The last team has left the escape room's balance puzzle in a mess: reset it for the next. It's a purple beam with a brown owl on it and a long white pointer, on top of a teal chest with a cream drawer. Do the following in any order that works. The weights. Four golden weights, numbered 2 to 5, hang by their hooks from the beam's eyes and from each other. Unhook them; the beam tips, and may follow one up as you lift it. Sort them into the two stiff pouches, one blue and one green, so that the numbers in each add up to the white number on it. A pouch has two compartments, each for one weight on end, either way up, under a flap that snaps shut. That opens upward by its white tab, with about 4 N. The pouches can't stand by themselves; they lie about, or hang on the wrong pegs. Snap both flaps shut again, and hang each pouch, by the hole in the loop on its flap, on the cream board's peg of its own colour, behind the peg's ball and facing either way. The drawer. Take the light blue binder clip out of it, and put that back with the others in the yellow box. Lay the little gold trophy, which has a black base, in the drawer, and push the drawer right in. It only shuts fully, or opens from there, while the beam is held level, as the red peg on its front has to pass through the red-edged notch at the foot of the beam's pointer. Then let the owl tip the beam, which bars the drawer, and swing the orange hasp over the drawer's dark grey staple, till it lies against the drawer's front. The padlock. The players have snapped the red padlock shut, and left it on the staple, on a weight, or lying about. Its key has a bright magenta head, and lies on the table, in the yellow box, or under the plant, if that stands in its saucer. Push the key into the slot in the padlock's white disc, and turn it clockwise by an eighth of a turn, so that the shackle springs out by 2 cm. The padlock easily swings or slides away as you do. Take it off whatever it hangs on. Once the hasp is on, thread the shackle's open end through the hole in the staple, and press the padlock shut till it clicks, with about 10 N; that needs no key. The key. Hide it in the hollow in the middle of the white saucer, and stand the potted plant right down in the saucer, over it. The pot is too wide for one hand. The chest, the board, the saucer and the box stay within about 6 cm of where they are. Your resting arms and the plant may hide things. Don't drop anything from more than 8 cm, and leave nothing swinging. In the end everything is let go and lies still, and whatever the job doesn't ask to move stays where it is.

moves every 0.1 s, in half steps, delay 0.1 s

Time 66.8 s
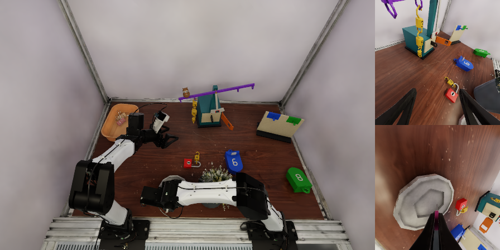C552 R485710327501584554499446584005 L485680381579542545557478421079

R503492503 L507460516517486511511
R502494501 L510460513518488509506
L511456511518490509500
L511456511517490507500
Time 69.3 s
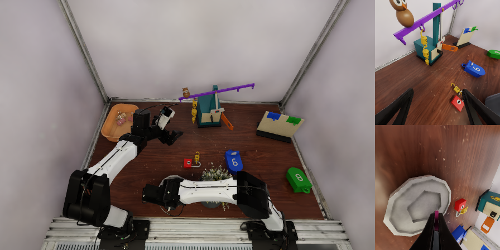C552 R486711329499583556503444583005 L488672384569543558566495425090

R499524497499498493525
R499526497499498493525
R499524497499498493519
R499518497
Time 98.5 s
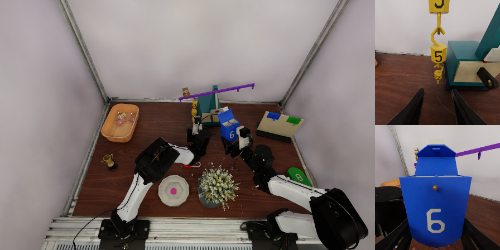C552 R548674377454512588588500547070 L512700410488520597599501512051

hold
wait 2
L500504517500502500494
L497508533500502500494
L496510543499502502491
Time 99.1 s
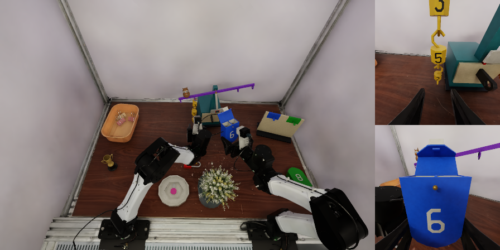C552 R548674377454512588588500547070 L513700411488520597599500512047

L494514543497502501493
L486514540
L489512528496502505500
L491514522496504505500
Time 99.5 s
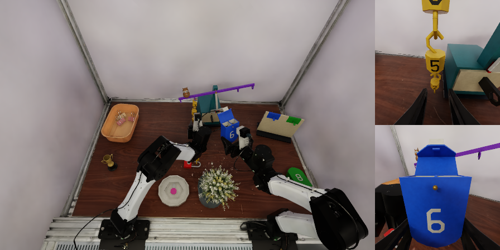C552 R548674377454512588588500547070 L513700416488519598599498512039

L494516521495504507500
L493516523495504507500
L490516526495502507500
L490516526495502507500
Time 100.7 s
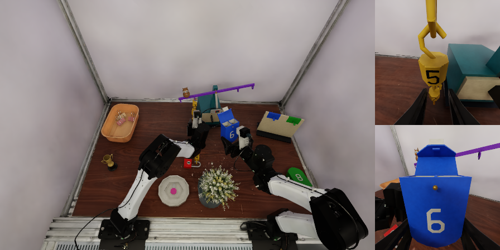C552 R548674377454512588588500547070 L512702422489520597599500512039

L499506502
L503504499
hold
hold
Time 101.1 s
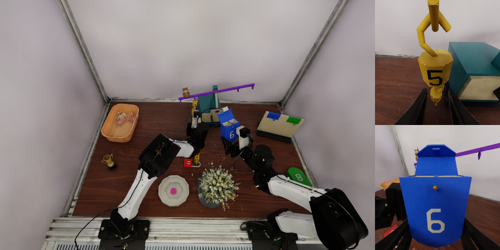C552 R548674377454512588588500547070 L512703422489520597599501511039

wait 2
L500498500500500500494
L500498500500500500494
L501498498500500500488
L501498498500500500488
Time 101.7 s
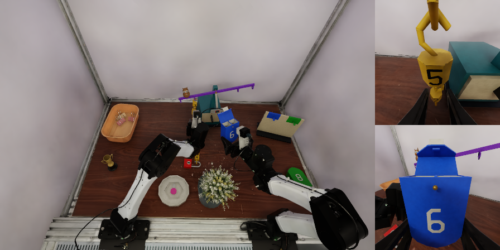C552 R548674377454512588588500547070 L512703422489520597599501511031

L500498500500500500488
L500498500500500500488
L500498500500500500489
L500498500500500500490
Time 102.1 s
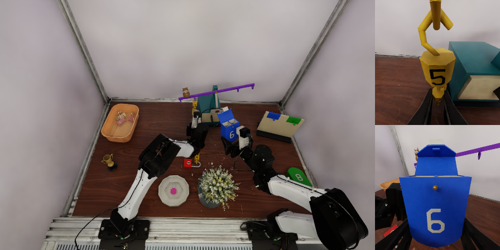C552 R548674377454512588588500547070 L512703422489520597599501511018

L500498500500500500494
L500498500500500500494
L498494499499500513494
L494488500498500527504
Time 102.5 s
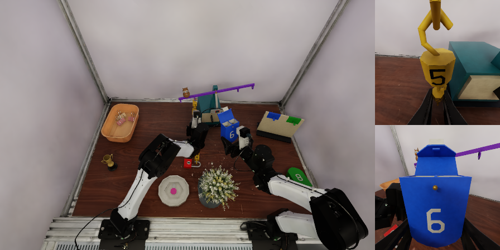C552 R548674377454512588588500547070 L512703422489520597599501511018

L490484498495500539500
L487480499495498545500
L488480497497498533500
L492480499500498522500
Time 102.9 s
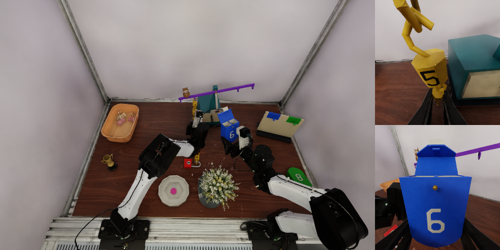C552 R548674377454512588588500547070 L511703422487521597598518510018

L494482498502498512500
L496482499
L496482499
L496482499
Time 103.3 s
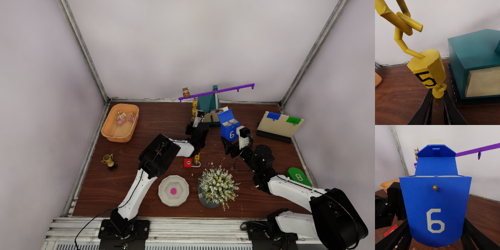C552 R548674377454512588588500547070 L510703422485520597596525509018

L496482499
L496484499
L498484499
L498484499
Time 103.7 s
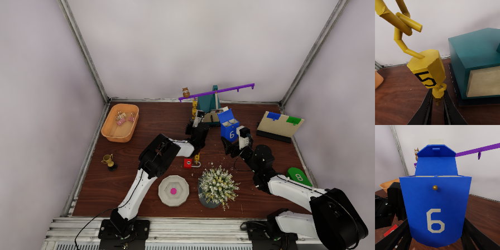C552 R548674377454512588588500547070 L510703422484520597596527510018

L498484499
L500486500
L500494500
hold
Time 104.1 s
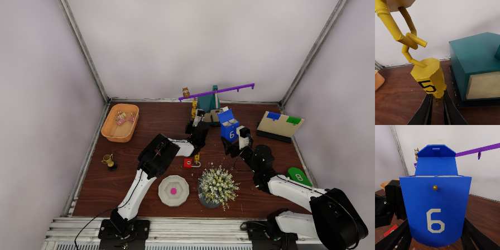C552 R548674377454512588588500547070 L510700422484519597596526511018

L500504500
L500504500
L500504500
L500504500
L500504500
L500504500
L500504500
L500504500
L500504500
L500504500
L501504498
L501508498
L501512498
L501510498
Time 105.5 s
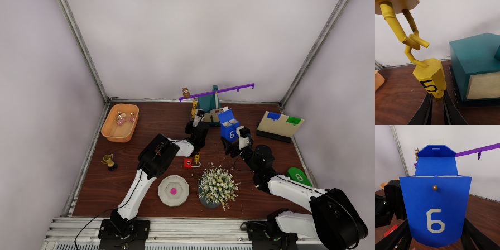C552 R548674377454512588588500547070 L510700422484519597596525511018

L500510500
L498512499
L498512499
L500512500
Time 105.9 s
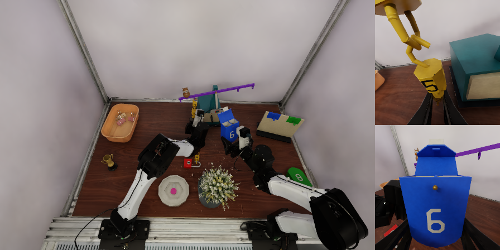C552 R548674377454512588588500547070 L509700422484519597596525511018

L500510500
L500510500
L500510500
L500510500
L500508500
L500508500
L500508500
L500508500
L500506500
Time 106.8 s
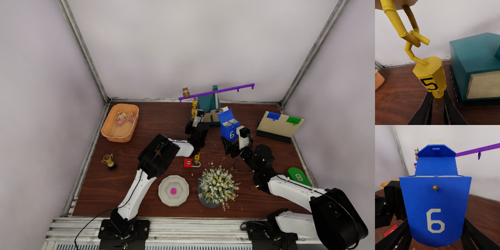C552 R548674377454512588588500547070 L509701422484519597596525511018

hold
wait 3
L506498500
L513496501
L517496500
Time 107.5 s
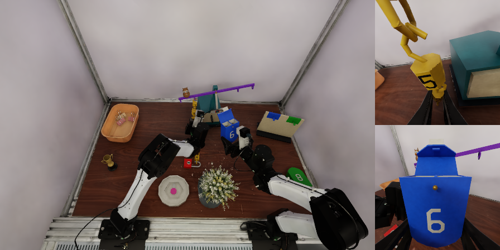C552 R548674377454512588588500547070 L509702422484519597596526511018

L523494503
L527492502
L527494502
L520496499
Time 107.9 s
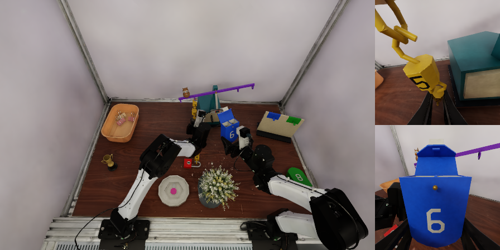C552 R548674377454512588588500547070 L511702422484519597596526511018

L513498499
L509498499
L508496501
L508496501
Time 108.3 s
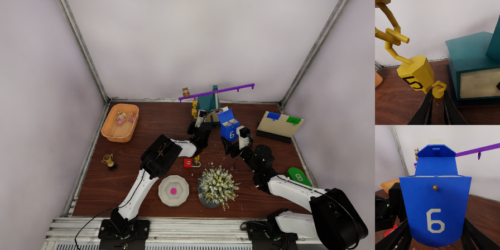C552 R548674377454512588588500547070 L513702422484519597596526511018

L508494501
L508494501
L506496500
L503500499
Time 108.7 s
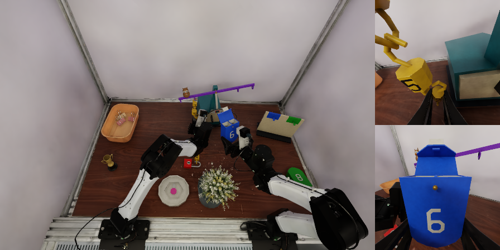C552 R548674377454512588588500547070 L513701422484519597596525511018

hold
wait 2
L506502470
L513502441498500499500
L514502432
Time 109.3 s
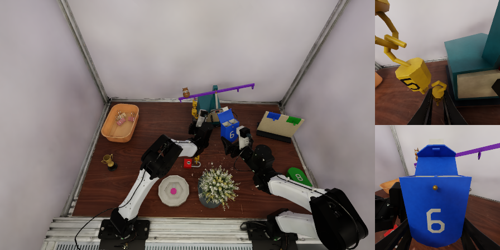C552 R548674377454512588588500547070 L514703421484520597596526511018

L513446425498514488500
L505380429500522478500
L503330428499532470500
L507354455503526471500
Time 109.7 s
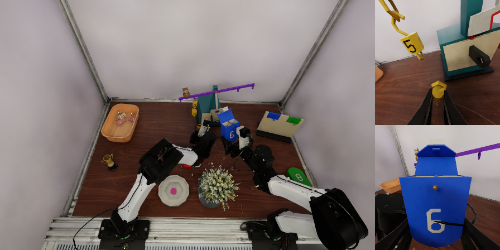C552 R548674377454512588588500547070 L516702407491526596596527502018

L510378454497530475500
L510410442488536482500
L509412424482544486500
L512380416484548481500
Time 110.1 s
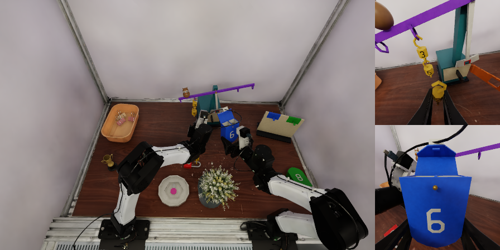C552 R548674377454512588588500547070 L517680401507526596598514489018

L516364412486550475500
L517374410483550478500
L519388409480552481500
L537402418477552482500
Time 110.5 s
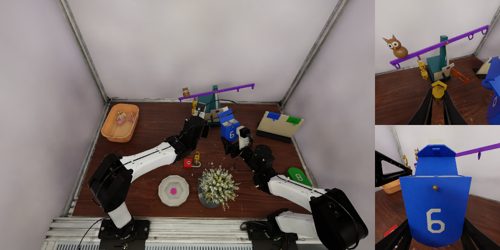C552 R548674377454512588588500547070 L518659389530528591595501468018

L552406424475552481500
L572436443471548486500
L580468456469542492500
L580498467469536496500
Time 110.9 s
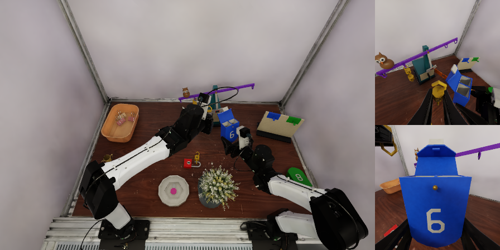C552 R548674377454512588588500547070 L525643381551532580586488450018

L557524475473526502500
L545528479475520503500
L537510482483516500500
L537492489489516496500
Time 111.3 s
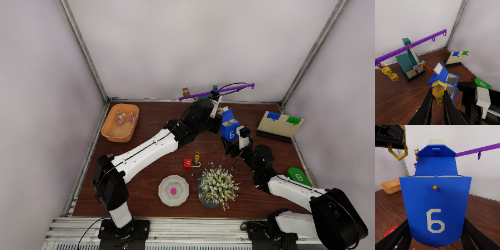C552 R548674377454512588588500547070 L535646380559543568580482443018

L535490488491514496500
L528490490491512496500
L526492489493512497500
L523492490493510495500
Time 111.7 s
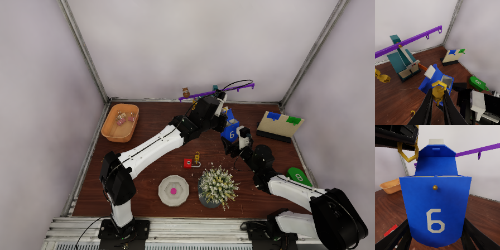C552 R548674377454512588588500547070 L540647380562547563577478440018

L523492490495510496500
L523490492495510496500
L519486490497510497500
L512484492498508495500
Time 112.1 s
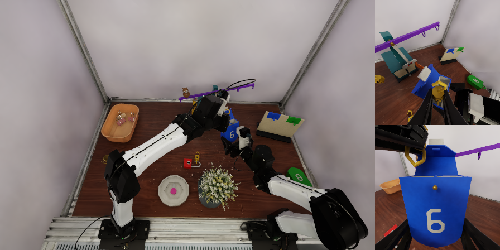C552 R548674377454512588588500547070 L542648380563549560576477439018

L508484490500506496500
L506484491500506496500
L506484491502506494500
L505484493502506494500
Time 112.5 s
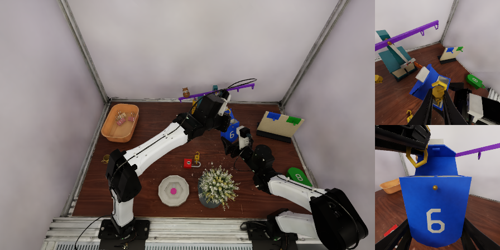C552 R548674377454512588588500547070 L543648379563550559576476439018

L505484493502504494500
L503484497
L501484498
L501486498
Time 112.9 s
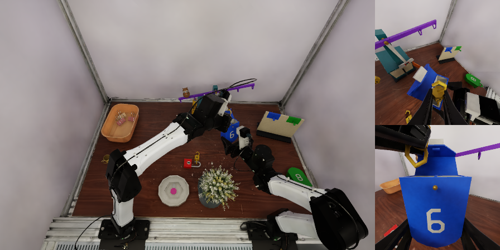C552 R548674377454512588588500547070 L544648379565550558574475438018

L500488500
L498490499
L497492497
L497494497
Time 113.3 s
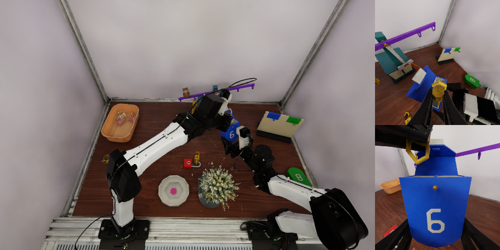C552 R548674377454512588588500547070 L544647379566548558574475437018

L497494497
L496496499
L496496499
hold
hold
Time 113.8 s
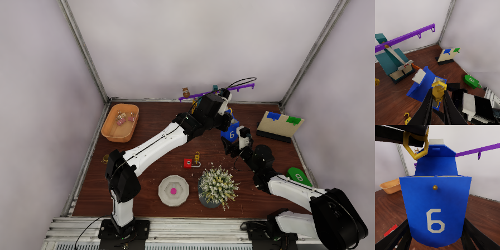C552 R548674377454512588588500547070 L544645379566547558574475437018

L498504499
L498506499
L498506499
L500506500
L500504500
hold
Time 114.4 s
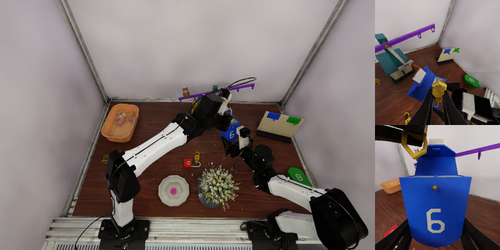C552 R548674377454512588588500547070 L544645378566547558574475437018

hold
L516506515
L528510526
L536510534
L538526534
L532540528497500507500
L527542524497500507500
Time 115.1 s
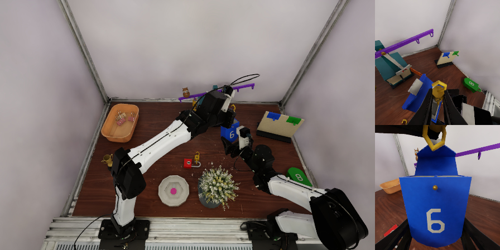C552 R548674377454512588588500547070 L548644382567546559573474437018

L523534518
L517530511
L514528508
L513532505
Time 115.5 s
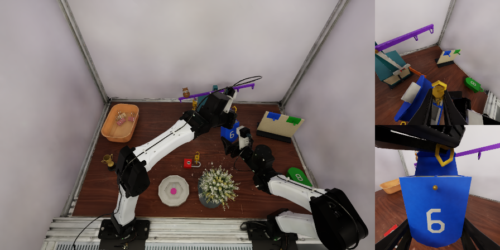C552 R548674377454512588588500547070 L550647383566547558573475437018

L511538504
L509540504
L507528505
L506512507
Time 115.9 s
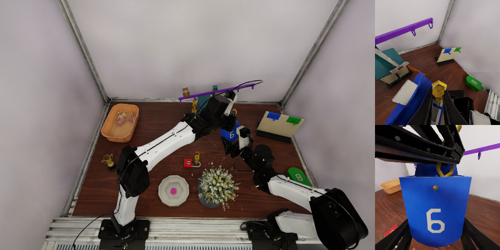C552 R548674377454512588588500547070 L551652382566549557573475437018

L505506509
L505506509
L503506508
L503508508
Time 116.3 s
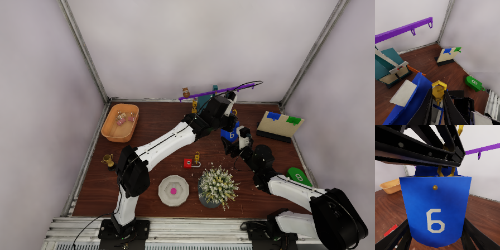C552 R548674377454512588588500547070 L551652382566548557573475437018

L504508506
L504510506
L503512503
L503512503
